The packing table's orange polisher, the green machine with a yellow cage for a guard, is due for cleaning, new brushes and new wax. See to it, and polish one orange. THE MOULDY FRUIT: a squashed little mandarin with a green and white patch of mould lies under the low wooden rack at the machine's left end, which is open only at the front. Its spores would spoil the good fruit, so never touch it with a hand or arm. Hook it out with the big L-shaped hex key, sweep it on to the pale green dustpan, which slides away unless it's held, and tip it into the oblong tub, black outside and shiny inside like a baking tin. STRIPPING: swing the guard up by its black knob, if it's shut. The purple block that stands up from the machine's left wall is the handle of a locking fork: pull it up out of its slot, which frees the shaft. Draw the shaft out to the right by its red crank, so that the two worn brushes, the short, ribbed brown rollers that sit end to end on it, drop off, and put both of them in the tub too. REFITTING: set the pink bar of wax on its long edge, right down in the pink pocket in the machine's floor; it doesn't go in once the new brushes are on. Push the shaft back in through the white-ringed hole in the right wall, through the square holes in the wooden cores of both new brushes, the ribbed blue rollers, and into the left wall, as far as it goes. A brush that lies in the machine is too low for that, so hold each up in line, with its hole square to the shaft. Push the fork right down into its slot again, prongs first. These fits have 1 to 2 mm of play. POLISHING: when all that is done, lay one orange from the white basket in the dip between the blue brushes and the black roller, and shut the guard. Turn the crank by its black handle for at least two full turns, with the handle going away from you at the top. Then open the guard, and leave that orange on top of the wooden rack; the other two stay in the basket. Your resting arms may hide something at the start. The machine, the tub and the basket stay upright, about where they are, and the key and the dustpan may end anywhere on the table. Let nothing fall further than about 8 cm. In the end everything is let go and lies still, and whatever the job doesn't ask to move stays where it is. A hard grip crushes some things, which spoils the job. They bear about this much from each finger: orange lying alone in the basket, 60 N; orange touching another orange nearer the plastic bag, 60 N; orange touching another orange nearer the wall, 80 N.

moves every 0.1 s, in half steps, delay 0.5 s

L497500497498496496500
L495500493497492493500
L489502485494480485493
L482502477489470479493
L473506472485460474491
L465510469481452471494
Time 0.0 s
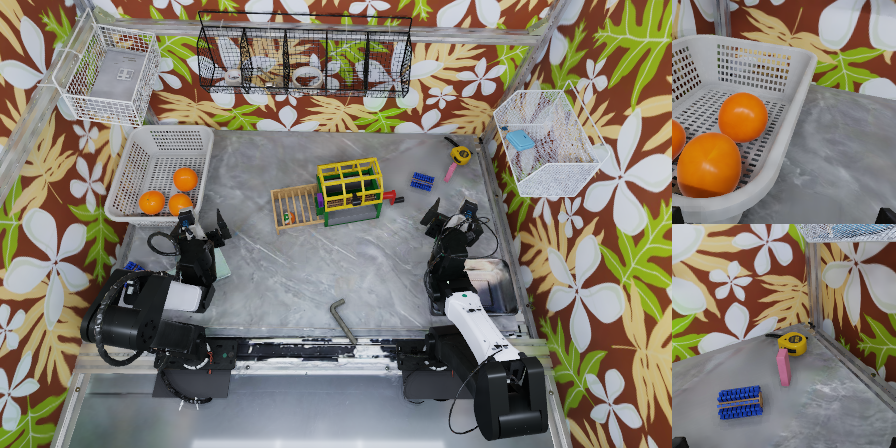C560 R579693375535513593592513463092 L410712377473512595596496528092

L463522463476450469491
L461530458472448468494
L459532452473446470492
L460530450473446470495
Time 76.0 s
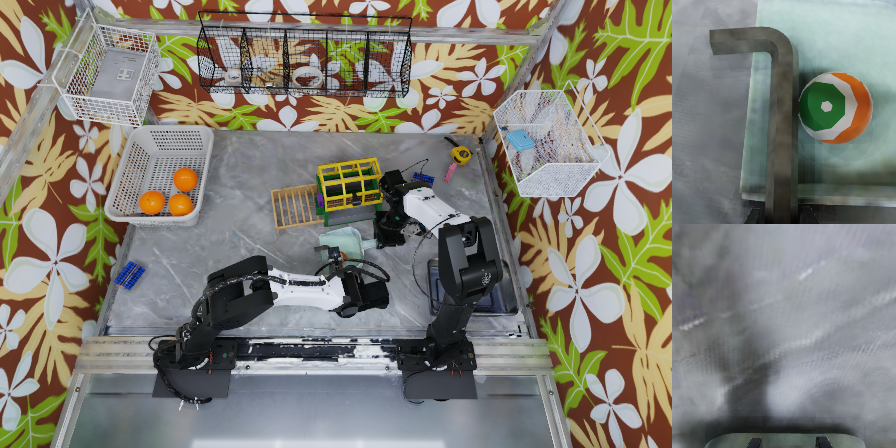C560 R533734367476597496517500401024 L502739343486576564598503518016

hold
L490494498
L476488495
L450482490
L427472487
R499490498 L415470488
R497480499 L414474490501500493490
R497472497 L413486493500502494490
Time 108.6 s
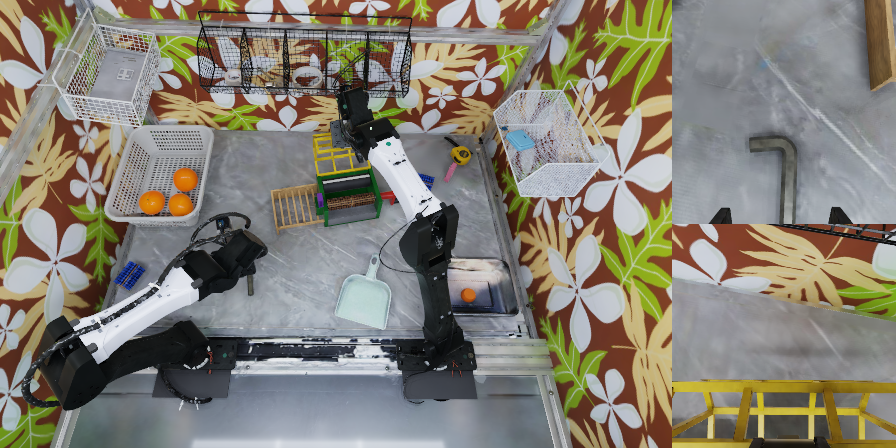C560 R507684430484568571598500521022 L439714348488579560598500519045

R495512513
R495510504
R498508501
R498508501
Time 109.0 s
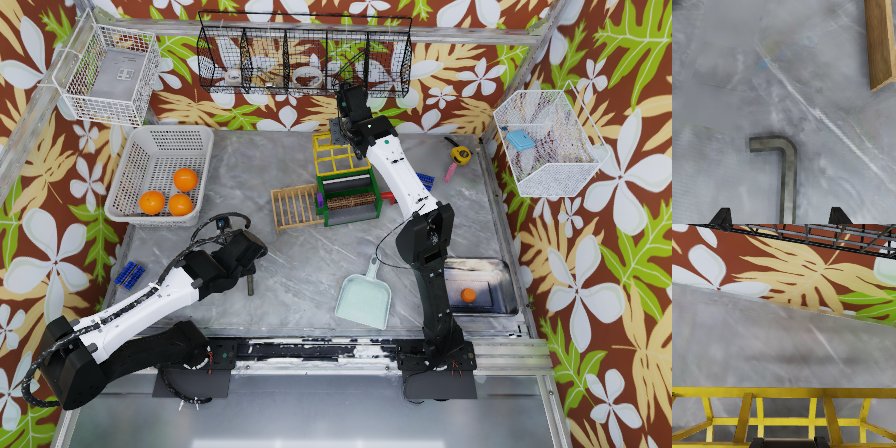C560 R507685432484568571598500522022 L439714348488579560598500519045

R498510501
R496508502
R496508502
R496508502
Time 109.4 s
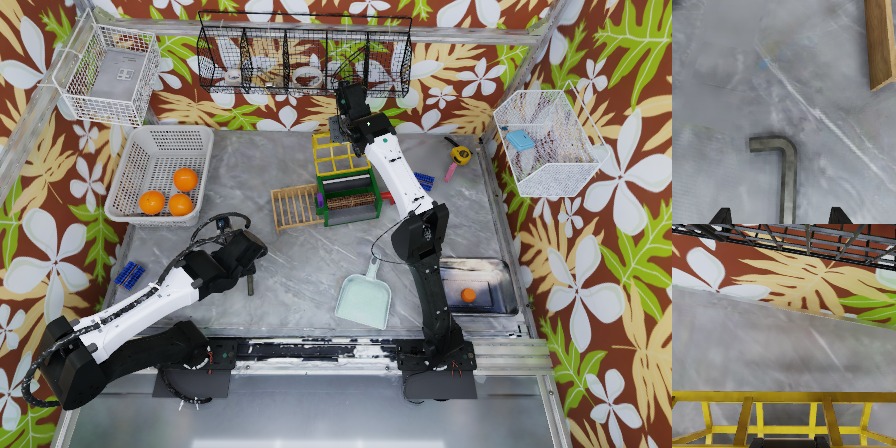C560 R506685434484568571598500521022 L439714348488579560598500519045

R498508501
R498508501
R498508501
R498508501
R498508501
R498508501
R498508501
R498508501
R498508501
R498508501
R498508501
R498508501
R498508501
R498508501
R500508500
R501508502
R501508502
R501508502500500500516
R501508502500500500516
R500508500499500498510
hold
R501494497
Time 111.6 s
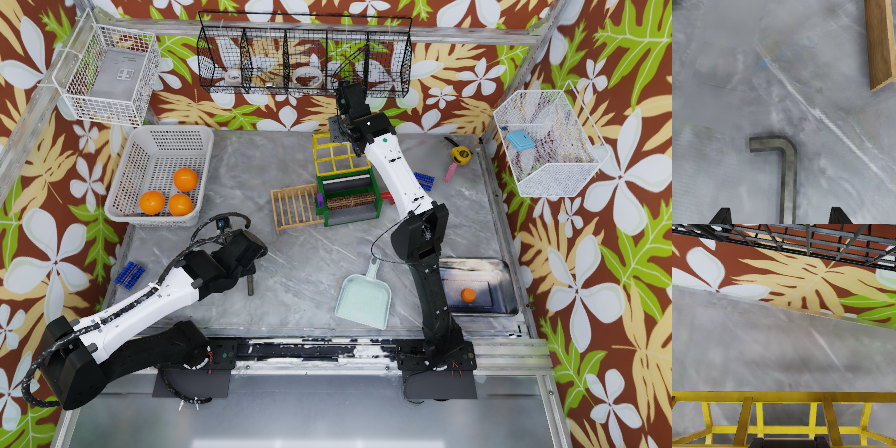C560 R506685434484568571598500521022 L439714348488579560598500519045

R503494497
R506484489
R508472482
R517450463500502500500
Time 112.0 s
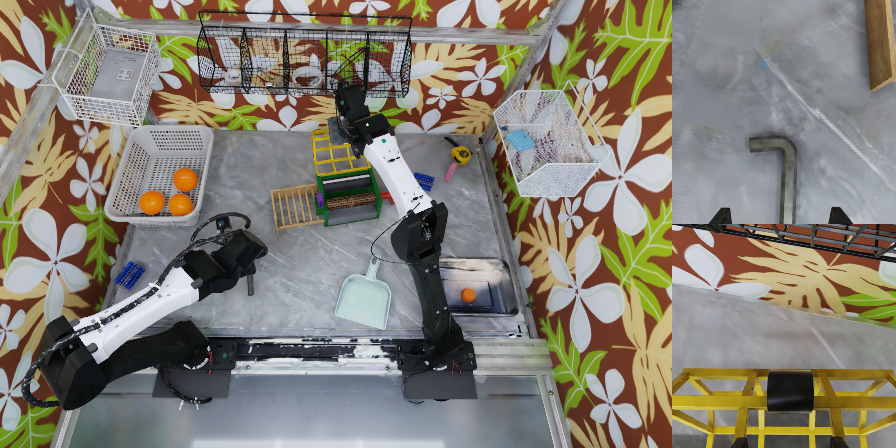C560 R506687435484569571598500521037 L439714348488579560598500519045

R526428444498504501500
R552442437496510502515
R571462436494516502515
R574484448494518502508
R576498469499522503515
R578512480499524503514
R582520474497524503508
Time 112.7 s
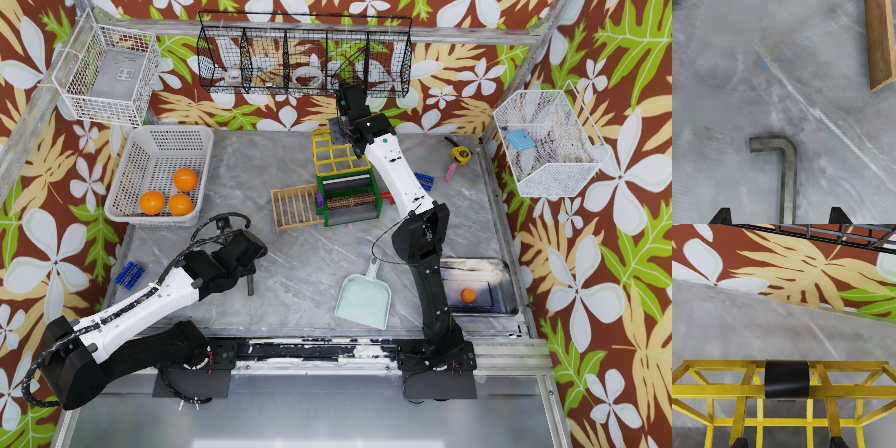C560 R508684431485570570598500521044 L439714348488579560598500519045

R560496482502518504500
R560490482504518505513
R562490483504518505513
R576508475500522504507
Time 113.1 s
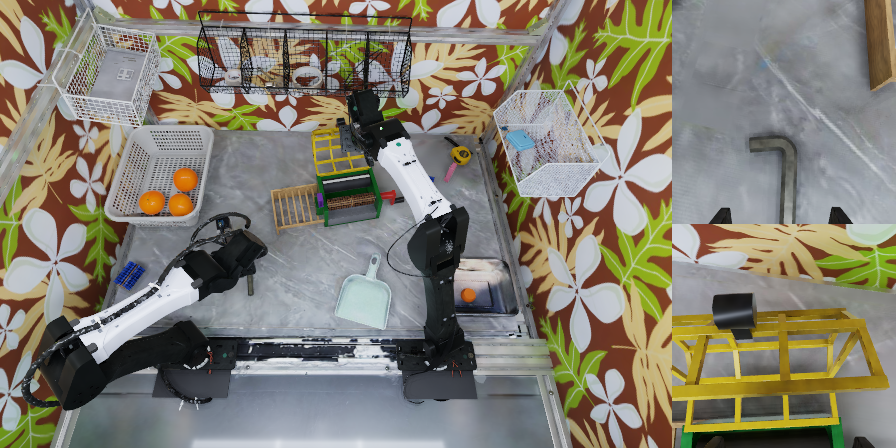C560 R518689424491575565599500513066 L439714348488579560598500519045

R585516480499524503509
R584520484497524503509
R579520487497522503505
R577520492497522503505
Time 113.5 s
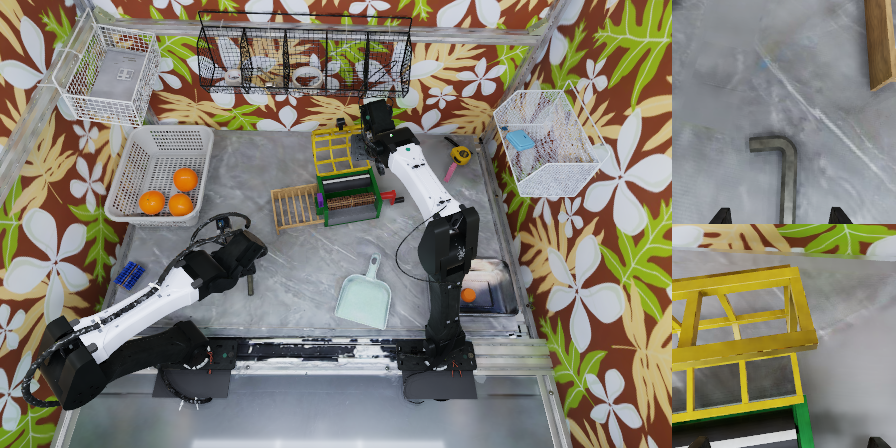C560 R527695421496578563600501505078 L439714348488579560598500519045

R578522494497522503500
R575522497497522503500
R572528502496522502500
R571536505494520502500
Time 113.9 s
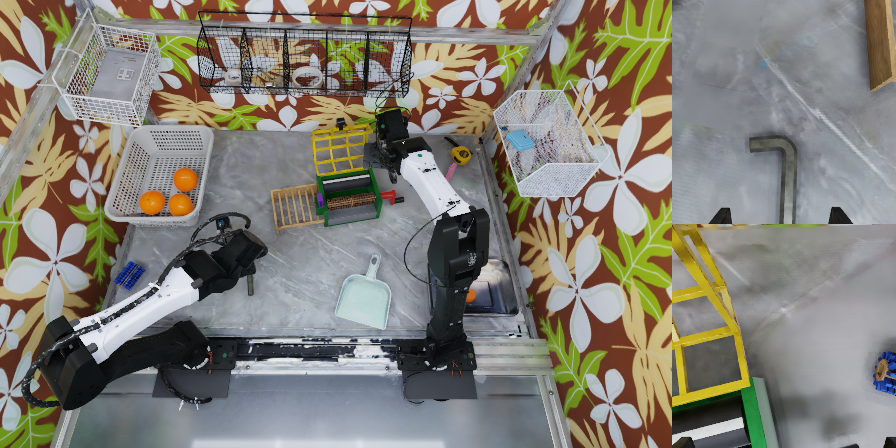C560 R542704420503581558600501493088 L439714348488579560598500519045

R570550508490520502500
R568562507487520501500
R558562504486518502500
R546546502489514500500
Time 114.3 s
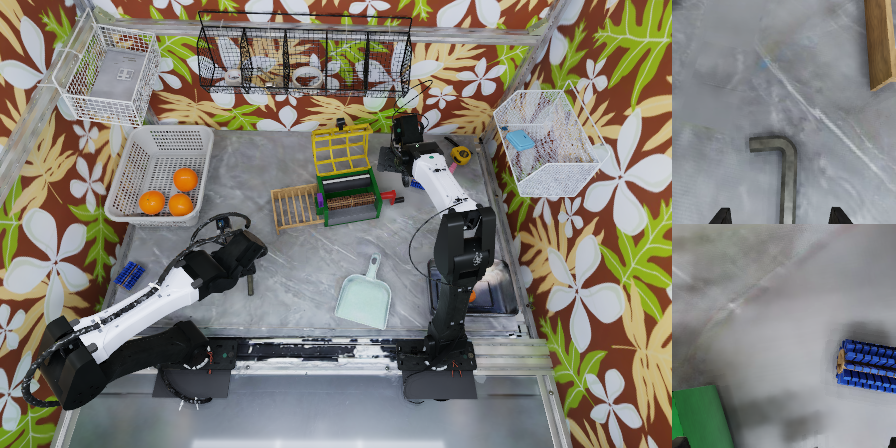C560 R552709420509582556598502483091 L439714348488579560598500519045

R534526503494510500500
R528512506496510502500
R526506506498510501500
R524506505498508501500
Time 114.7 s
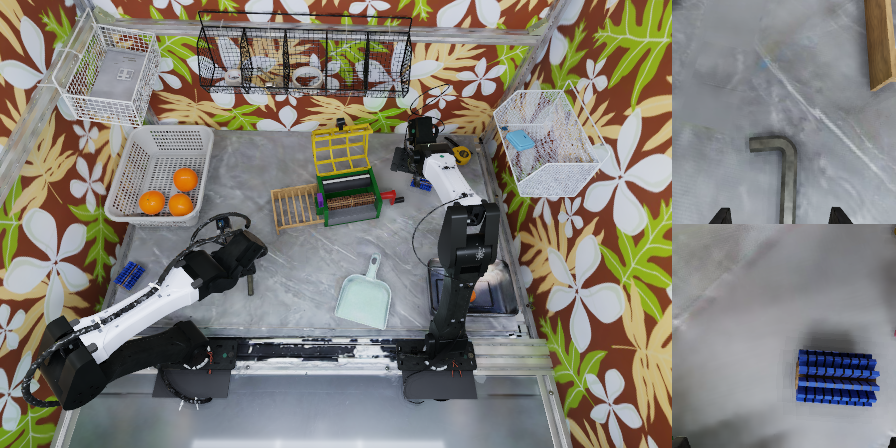C560 R564717423514585551596501473091 L439714348488579560598500519045

R522508500496508502500
R520508500496506502500
R515504500496506502500
R514506498496506502500
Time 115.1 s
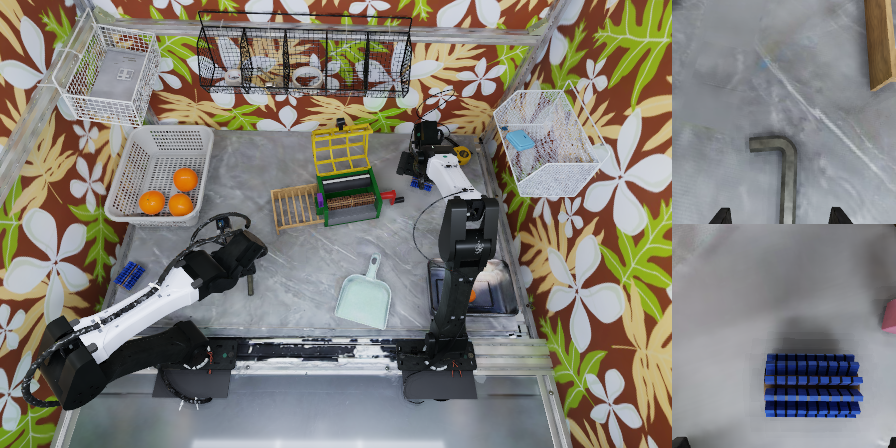C560 R569722424516586548595500468091 L439714348488579560598500519045

R514506498496506502500
R514506496496506500500
R511504495
R508500494
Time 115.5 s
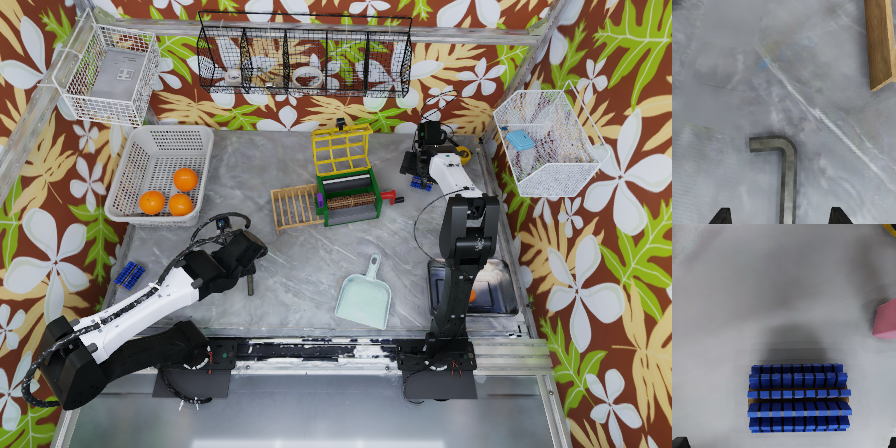C560 R571723425517587547594500466091 L439714348488579560598500519045

R506498493
R506496493
R508498492
R506498493
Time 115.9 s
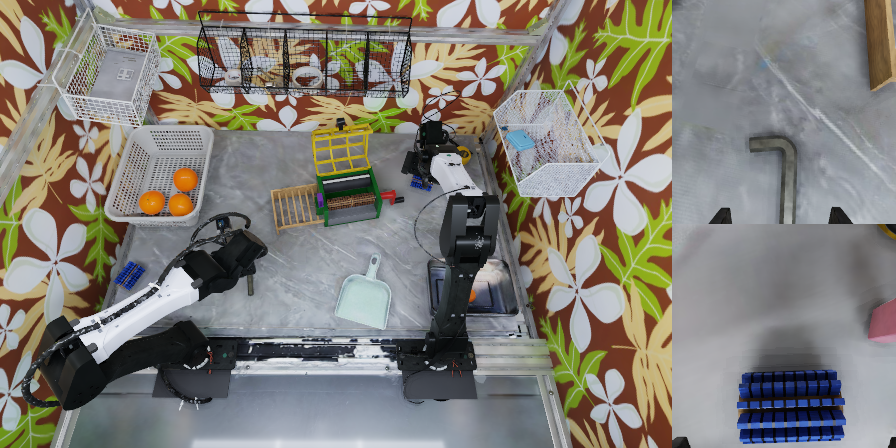C560 R572725425517587547594500465091 L439714348488579560598500519045

R508498492
R506498493
R508498492
R506498493
R506498493
R506498493
R506498493
R508498492
R507500491
R505502491
R505502491
R505502491
R505502491
R505502491
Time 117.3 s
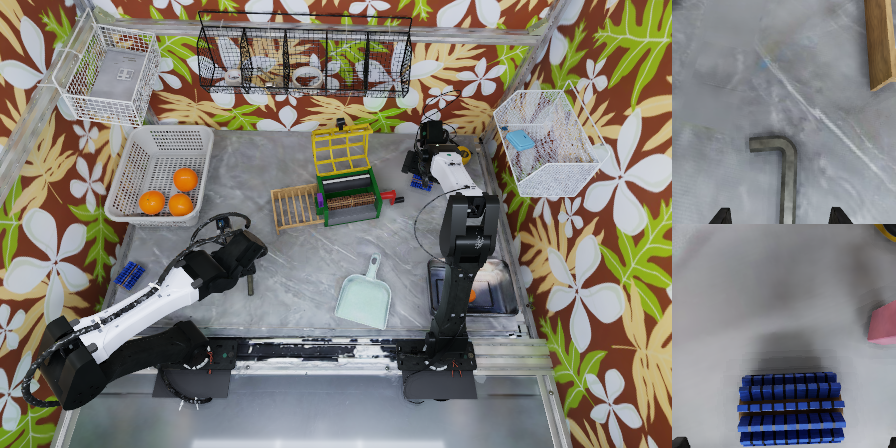C560 R572724426517587547593501464091 L439714348488579560598500519045

R506502493
R505502491
R505502491
R505502491
R505502491
R506514500497498499500
R507528506497496499500
R505546513497492499500
R502558516497490499500
R498556516500488500500
R494538511501490502500
R493532505501492502500
R493528505503492501500
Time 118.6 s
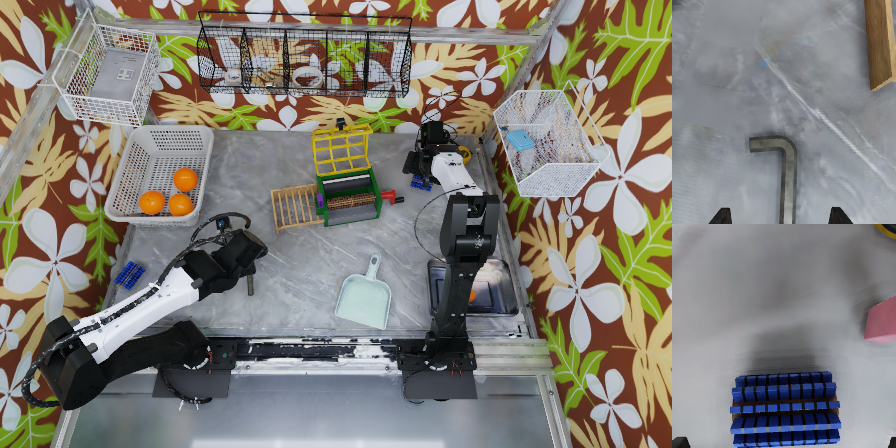C560 R574727426518587545593500464091 L439714348488579560598500519045

R494532500501492502500
R493536499498492501500
R494534500499494503500
R493526499499494503500
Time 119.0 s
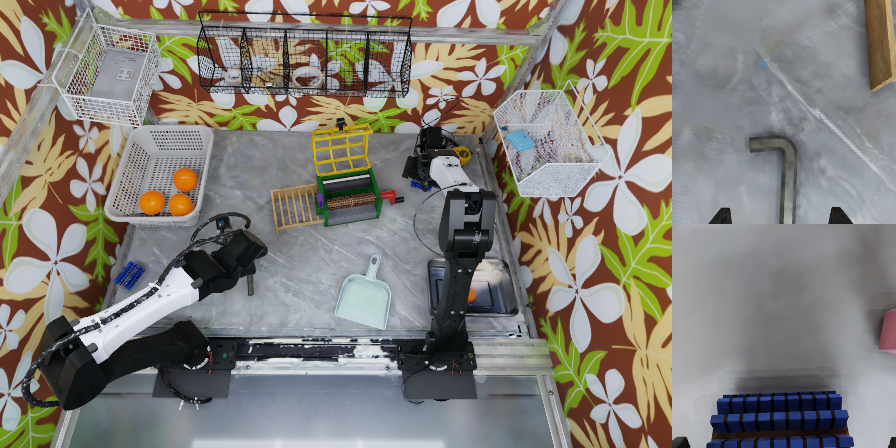C560 R574733428517587545594499465091 L439714348488579560598500519045

R493526499499494503500
R493528499
R492528497
R493526494498494501500
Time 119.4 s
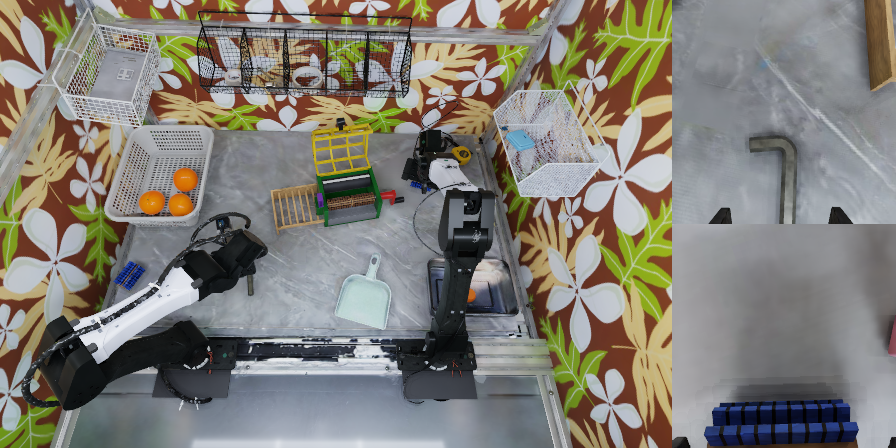C560 R574736428517587546594499466091 L439714348488579560598500519045

R494518496498494501500
R495514498
R495512498
R494512496
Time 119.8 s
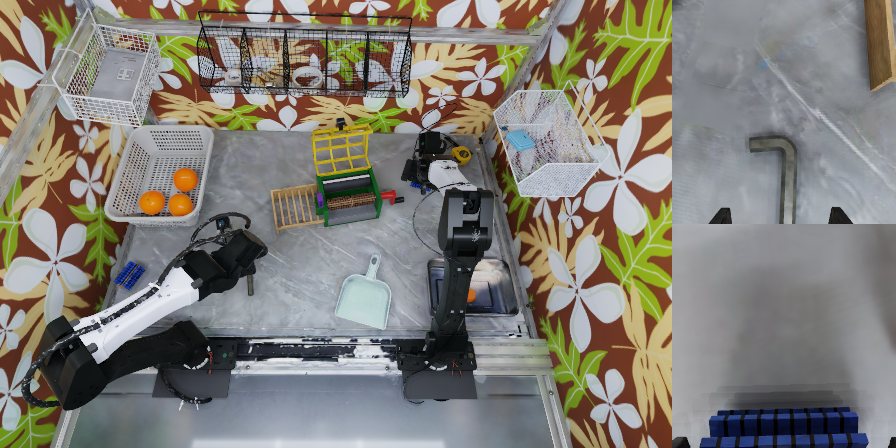C560 R574738428517587546594500466091 L439714348488579560598500519045

R494512496
R494514496498494501500
R494514496498494501500
R494514496498494501500
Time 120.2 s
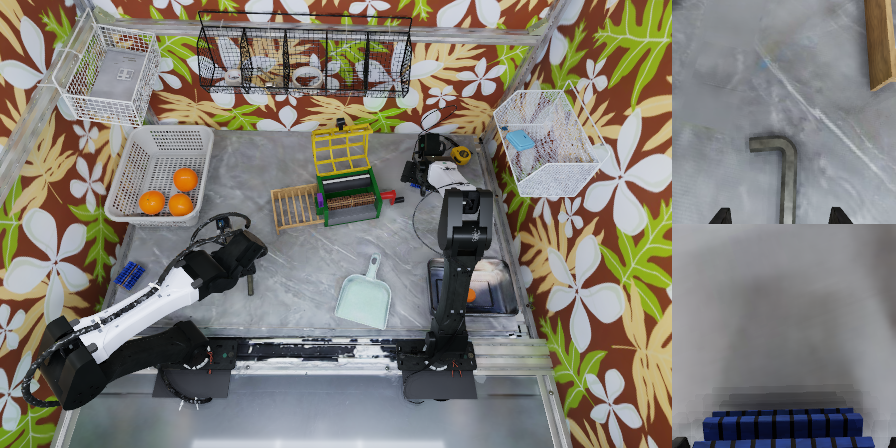C560 R574739428517587547594500466091 L439714348488579560598500519045

R494514496498494501500
R494514496496494502500
R494512496
R495508498
R497504497
R497502497
R497504497
R497502497
R497502497
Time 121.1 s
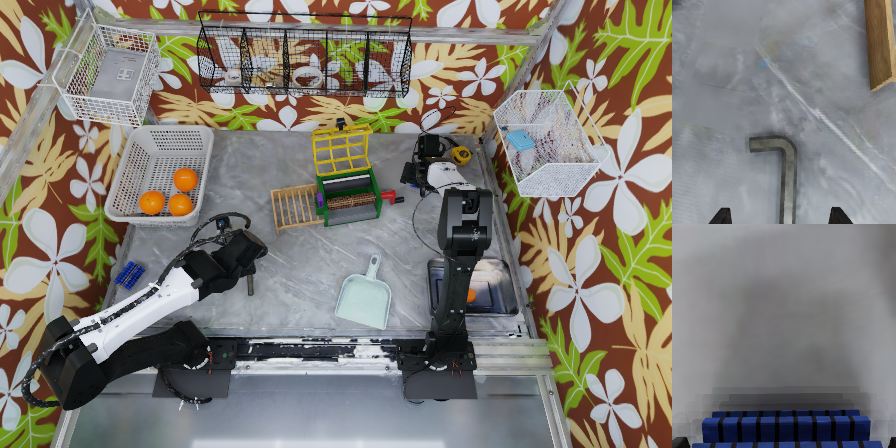C560 R574740428516587546595500468091 L439714348488579560598500519045

R497502499
R497502499
R497502497
R497502497
R497502499
R497502499
R497502499
R497502497500498500494
R497502497500498500494
R497502497500498500488
R497500499500500500488
R498500501501500502488
R498500501501500502488
R498498501501500502488
R498498501500500500488
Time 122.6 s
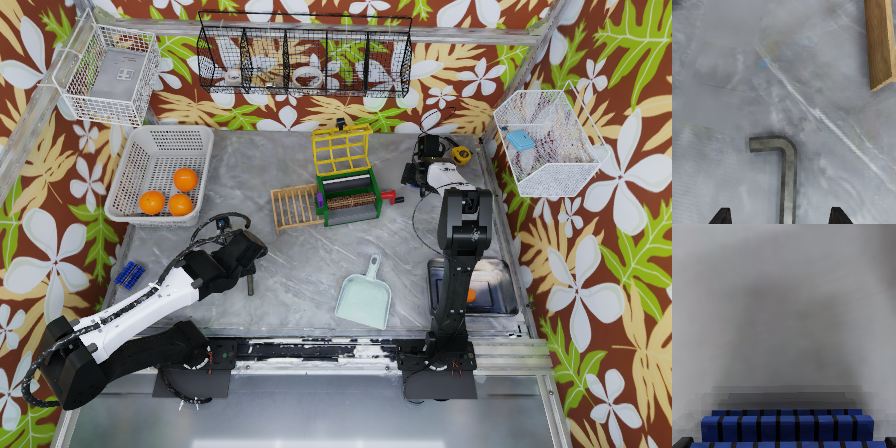C560 R574740428516587546595499468079 L439714348488579560598500519045

R498500501500500500494
R498498501500500500494
R498498501500500500494
R498500501500500500504
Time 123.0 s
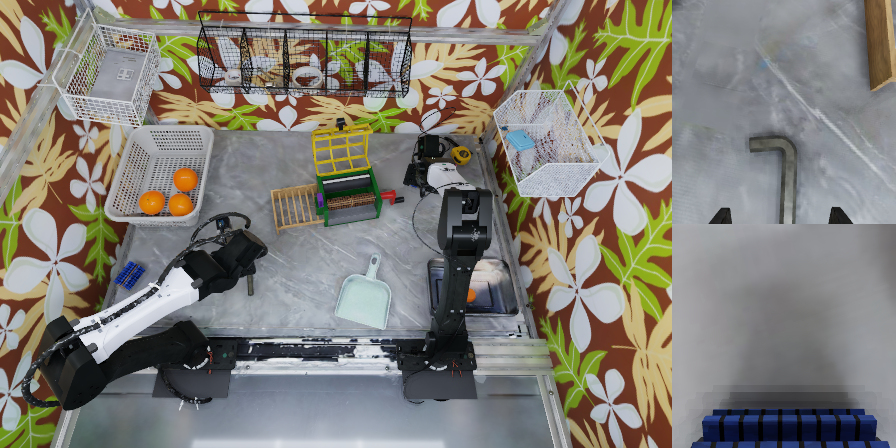C560 R574740428516587546595500468069 L439714348488579560598500519045

R498498501
hold
R497484499
R500466500
